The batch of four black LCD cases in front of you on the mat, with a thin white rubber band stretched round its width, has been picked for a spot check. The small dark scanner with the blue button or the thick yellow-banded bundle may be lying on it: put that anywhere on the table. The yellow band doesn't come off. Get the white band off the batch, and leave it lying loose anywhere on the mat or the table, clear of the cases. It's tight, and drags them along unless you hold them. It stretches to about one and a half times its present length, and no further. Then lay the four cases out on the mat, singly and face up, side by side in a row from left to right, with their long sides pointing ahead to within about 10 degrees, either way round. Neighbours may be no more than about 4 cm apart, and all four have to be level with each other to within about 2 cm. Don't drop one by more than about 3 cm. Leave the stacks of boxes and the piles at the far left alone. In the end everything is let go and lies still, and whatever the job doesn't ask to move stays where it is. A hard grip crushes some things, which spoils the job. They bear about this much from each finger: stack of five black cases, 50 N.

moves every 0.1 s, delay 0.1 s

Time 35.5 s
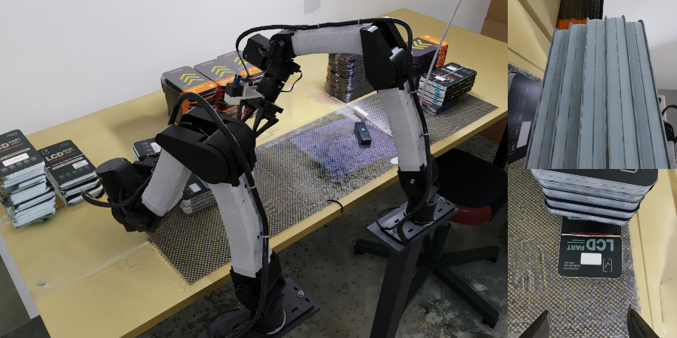C537 R493667506449578463443502582060 L451667474526510596499401510054

hold
hold
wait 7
R501516500504501494500 L487501489500494501500
R502532500507501488500 L476502478499489501500
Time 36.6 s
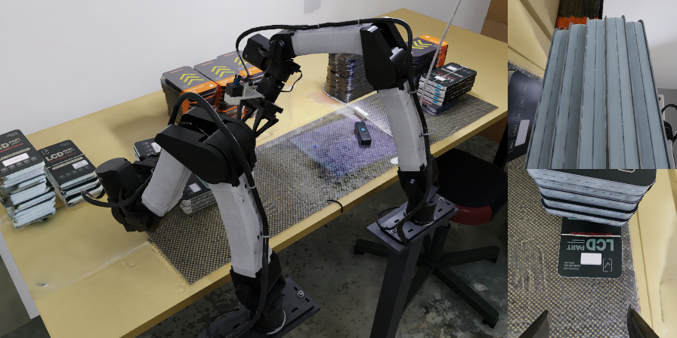C537 R493667506449578464443502582060 L451667473526510596499401510054

R503551500512502481507 L464502465498483501500
R504565496514502476507 L458503457498479501500
R507568494515502474507 L458506454498477501500
R509567497515503474500 L461511454497477499500
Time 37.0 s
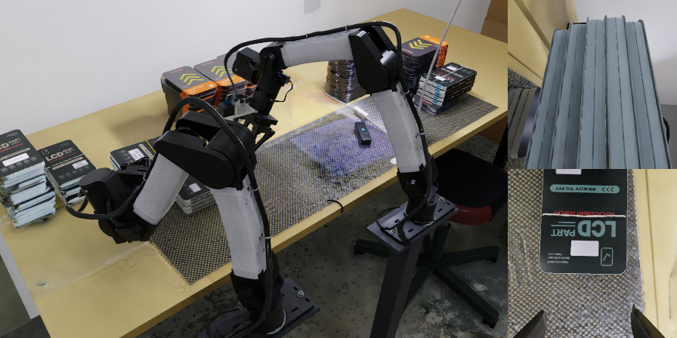C537 R491681507462589473444501583067 L440666464510510599499401511054

R508554499513503479500 L465517454496478498500
R506543499510502484500 L466519454496479498500
R500527496508501490500 L470524454496480498500
R494516494506501494500 L472529455496481497500
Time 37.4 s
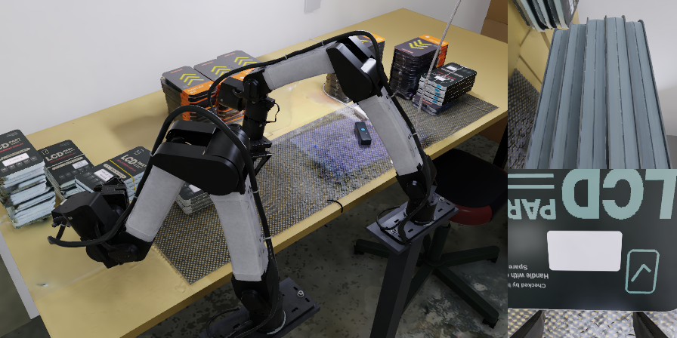C537 R492697505481597484446503584069 L427668449487513598497401513054

R487507490504500497500 L475536456496482496500
R482502489503500499500 L476542456496482494500
R480500485 L478546457495482493500
R479501480 L480546459495483493500
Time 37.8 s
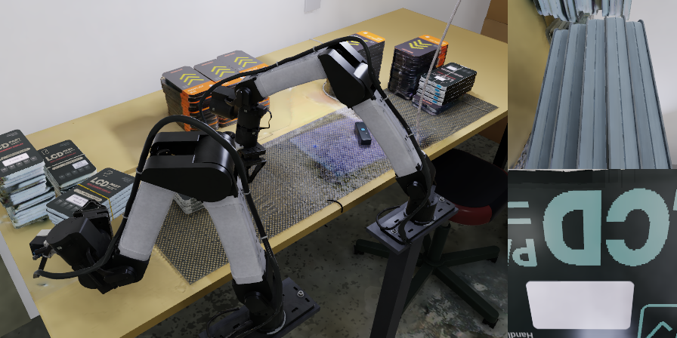C537 R489700504485598488447502585069 L417674436468515594496401515054

R475501473 L488543471495488494500
R473502469 L494541481495492494500
R472501466 L500536491496496495500
R470502463497498502500 L502533494496498495500
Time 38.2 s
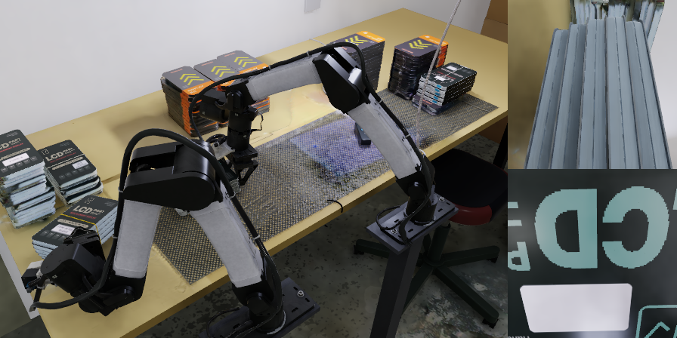C537 R484700501487599492448500585069 L412684428458521588490402519054

R470502462496498502500 L503526495497498496500
R470502461496498502500 L503518495498499497500
R471503460495498502500 L502513497498499497514
R470503459495497503500 L502512498498499496507
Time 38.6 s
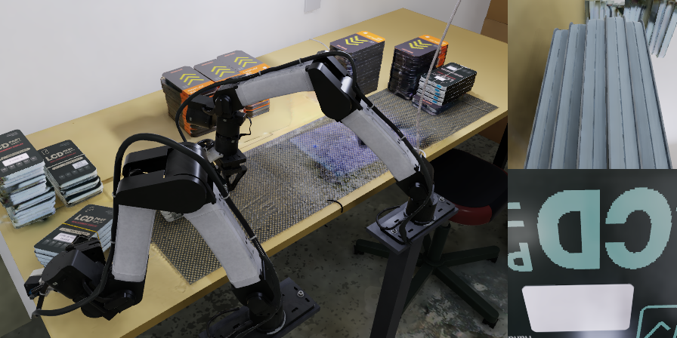C537 R477700495488599494449499586069 L412688427457525587489403522057

R485494469494499503500 L501511499497499496516
R500485479494500503500 L500509500497499497511
R507473481489516505488 L500508499494498497519
R510461480485532507488 L500508500492498496512
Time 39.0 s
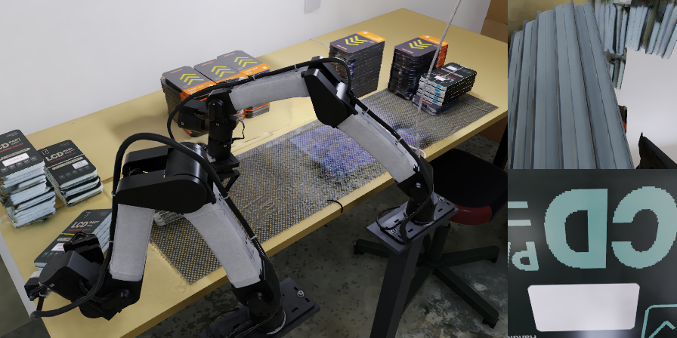C537 R475700491488599492451501587067 L412689427459527587485404523078

R507450482483548509481 L499508499486498495511
R504447482482558509487 L498508498481498495506
R504458480480563508483 L498509495477499496500
R503470477478566506488 L496510491474499498500
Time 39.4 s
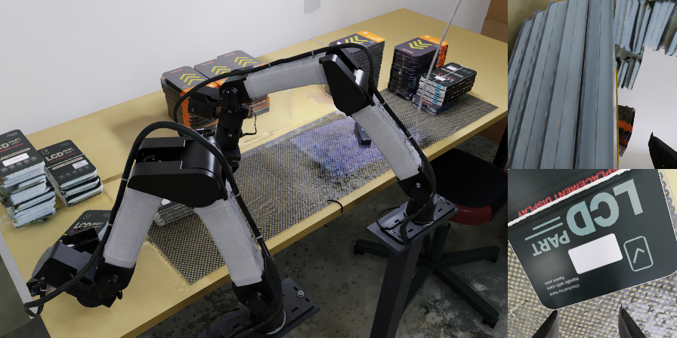C537 R476688487474596487492511599043 L414690428464541584473409533092

R503482472477566504485 L498512483475499498500
R501489468476566504490 L502513477476499498500
R499493464477566504486 L505513473479499499500
R500494467477568504490 L506512471482499499500
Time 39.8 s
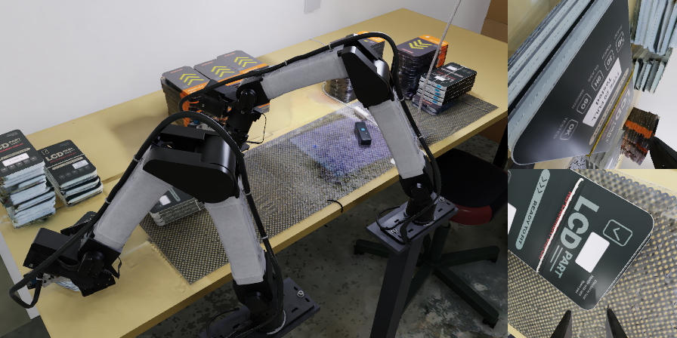C537 R474684482459591489550532580022 L414689426468559574469420551092

R501494471478569504488 L506516476486499498500
R502494475479570504492 L504518480490498497500
R502494481482564504489 L504517486493498497500
R502493486485557504494 L504516488494497496500
